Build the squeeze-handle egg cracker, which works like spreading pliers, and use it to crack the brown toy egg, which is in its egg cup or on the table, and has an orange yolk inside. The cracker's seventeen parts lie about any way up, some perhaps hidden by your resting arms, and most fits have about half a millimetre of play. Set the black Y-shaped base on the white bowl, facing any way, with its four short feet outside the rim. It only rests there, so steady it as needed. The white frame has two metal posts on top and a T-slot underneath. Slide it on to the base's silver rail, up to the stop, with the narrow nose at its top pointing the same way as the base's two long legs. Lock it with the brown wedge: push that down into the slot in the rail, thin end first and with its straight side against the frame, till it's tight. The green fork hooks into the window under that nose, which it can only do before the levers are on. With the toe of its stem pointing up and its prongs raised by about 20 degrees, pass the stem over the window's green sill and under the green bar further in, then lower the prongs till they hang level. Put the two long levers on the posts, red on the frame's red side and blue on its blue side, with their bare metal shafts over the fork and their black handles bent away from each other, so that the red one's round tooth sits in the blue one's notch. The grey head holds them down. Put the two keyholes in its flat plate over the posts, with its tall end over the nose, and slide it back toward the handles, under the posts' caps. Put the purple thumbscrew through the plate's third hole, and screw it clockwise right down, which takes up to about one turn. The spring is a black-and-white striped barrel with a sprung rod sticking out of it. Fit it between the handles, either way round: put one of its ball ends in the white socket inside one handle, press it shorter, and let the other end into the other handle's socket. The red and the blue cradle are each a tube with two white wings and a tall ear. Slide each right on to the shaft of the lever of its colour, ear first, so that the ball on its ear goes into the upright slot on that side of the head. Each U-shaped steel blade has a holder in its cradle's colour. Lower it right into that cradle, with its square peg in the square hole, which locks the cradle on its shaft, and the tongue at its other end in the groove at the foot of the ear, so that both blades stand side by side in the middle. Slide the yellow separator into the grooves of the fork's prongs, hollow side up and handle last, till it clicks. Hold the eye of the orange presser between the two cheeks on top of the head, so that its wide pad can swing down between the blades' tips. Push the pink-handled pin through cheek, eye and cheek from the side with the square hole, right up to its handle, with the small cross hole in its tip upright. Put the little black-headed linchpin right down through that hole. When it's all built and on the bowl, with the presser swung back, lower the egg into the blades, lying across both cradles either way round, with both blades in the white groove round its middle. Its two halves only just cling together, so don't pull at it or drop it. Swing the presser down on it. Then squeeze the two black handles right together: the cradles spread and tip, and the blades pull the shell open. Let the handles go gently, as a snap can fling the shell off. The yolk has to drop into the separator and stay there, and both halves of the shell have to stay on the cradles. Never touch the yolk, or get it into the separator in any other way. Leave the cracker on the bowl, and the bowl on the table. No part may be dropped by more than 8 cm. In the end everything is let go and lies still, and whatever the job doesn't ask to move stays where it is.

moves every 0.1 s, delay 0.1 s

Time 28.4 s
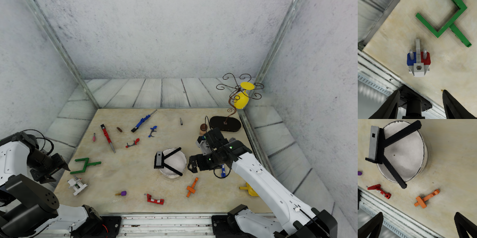C548 R519658321457588519588537531098 L367659309504600501567497574054

L502501498
L501502499
L501502499
L501502499
L501502499
L503516498500499500500
L504527498
L503531499
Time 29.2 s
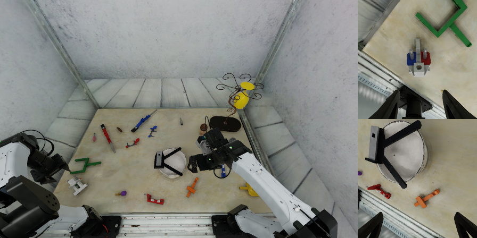C548 R519658321457588519588537531098 L368661308504600500567497574054

L498525504
L495520507503499503500
L496517506503499503500
L496514505502499502500
L497510505
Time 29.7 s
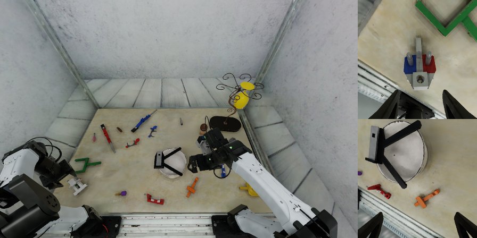C548 R519658321457588519588537531098 L369671307505600500567497574054

L497509505
L498510503
L499511502
L499511502
L499510502
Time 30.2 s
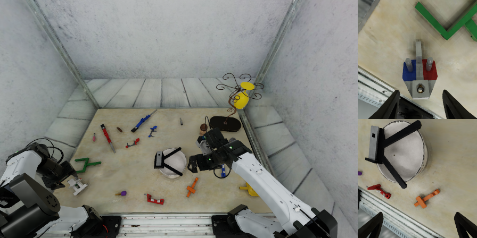C548 R519658321457588519588537531098 L369674307504600501567497574054

L499508502
L499506502
L499504502
L500504502
L501504501
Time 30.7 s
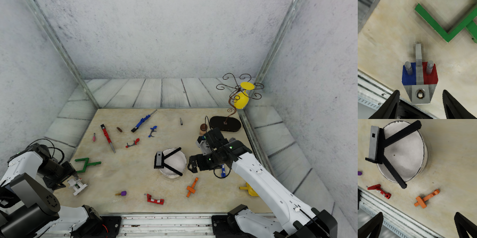C548 R519658321457588519588537531098 L368676307503600502567497574054

L501504501
L500504501
L500504500
L500504500
L501504501
L501504501
L501504501
L501504500
L501504501
L500504500
L500504500
L500504500
L501504501
L501504501
L501504501
L501504500
L501504500
L501503500
L500503500
L500503500
L500503500499498499460
L501503500499499499460
L501503500499499499465
L501503500499499499479
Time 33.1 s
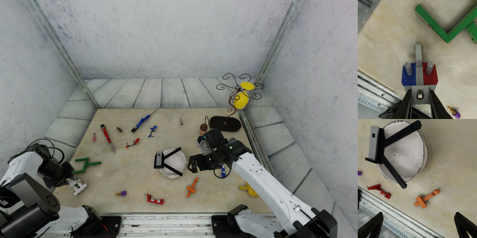C548 R519658321457588519588537531098 L368676307503600502566497575021

L501503500499499499480
L501503500499499499480
L501503500
L501503500
L500503500
L500503500
R488506501510489500460 L500489500
R475512502521477500460 L501475499
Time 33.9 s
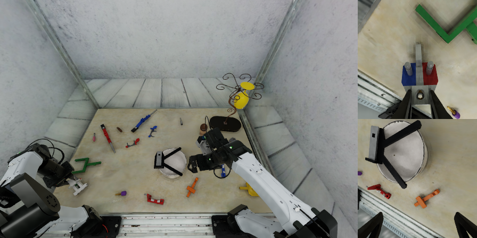C548 R519658321457588519588536531089 L368676307503600502566497575021

R465515500531468501460 L504466510501505498490
R461511503537464503473 L507461520505511498490
R459505507542464505483 L517469539510524495490
R457501508544465506500 L527479551514535491490
R460502512537473506500 L536485560517542489490
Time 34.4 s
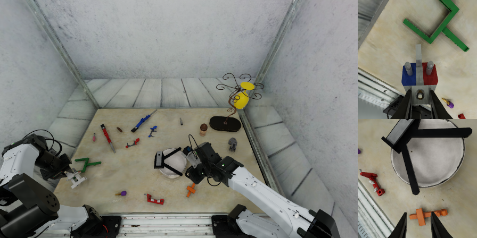C548 R507667316447581525565521573032 L369666315505600506575492566021

R464503517530481506500 L540486565520545488490
R475497519521490506500 L544484566524546489490
R484495515514495504500 L547482567526547489490
R491492510509498503500 L552482565528547489490
R493493507506498502500 L556481563529547489490
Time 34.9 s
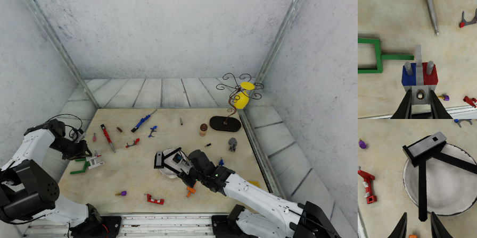C548 R498670318438571532548502588032 L384665337526595517595472515021

R495496505504499502500 L560482559531547488490
R496497504504499501500 L564481556532546488490
R496497504503499502500 L568480552533546487490
R497497503503499501500 L571479549534545486490
R497498503503500501500 L575479543535545485490
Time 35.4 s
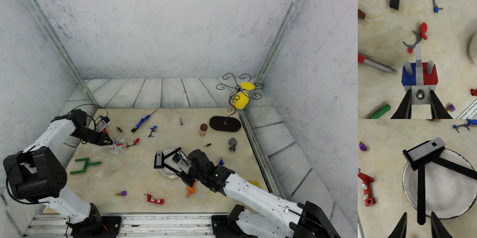C548 R497669319437570534547500588032 L406665357550585520581464454021

R497498503 L577479538535544483490
R497498503 L580479531536544482490
R497498502 L581478527537543480490
R497498502 L581478519537543478490
R497498502 L579478513538542476490
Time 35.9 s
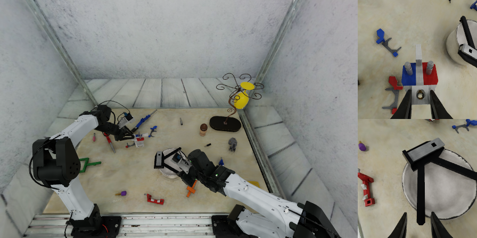C548 R497669319437570534547500588032 L435666369572569511538475411021

R497498502 L566480501532533479490
R497498502 L553481491526524482490
R498499502 L533480492518515486490
L518479496513509489490
L510472503512505490490
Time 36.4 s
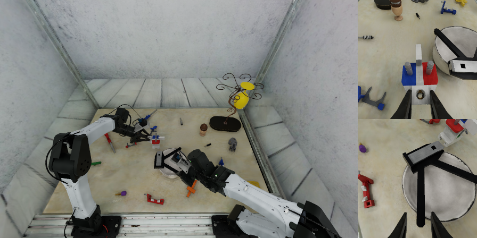C548 R497668319436569535547499588032 L456669368583556499503494400021

L508473503510504491490
L507474501508503491490
L506475500507503492490
L506475499507503492490
L506475499507503492490
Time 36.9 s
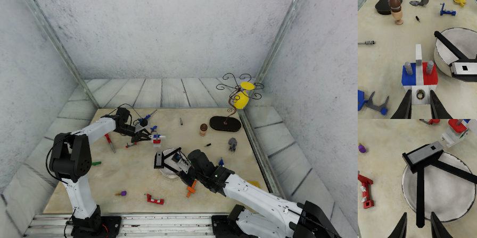C548 R497668319436568535547498588032 L457668369584555500502497400021

L506475499507503492490
L506474499507503492490
L506474500507503492490
L506474499507503492490
L505476499506503493490
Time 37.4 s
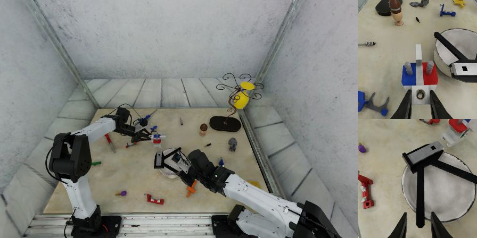C548 R497668319436568535547498588032 L457668369584554500502498400021

L505480499505503494490
L504482499505503494490
L504482500504502495490
L504482500504502495490
L504482500504502495490
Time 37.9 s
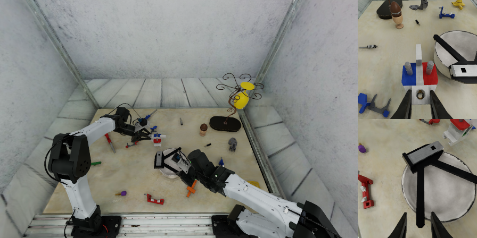C548 R497668319436568535547498588032 L457666369585553500501499400021

L504482500504502495490
L504483500504502495490
L504483500504502495490
L503483500504502495490
L503484500504502496490
L503485500504502496490
L503485500504502496490
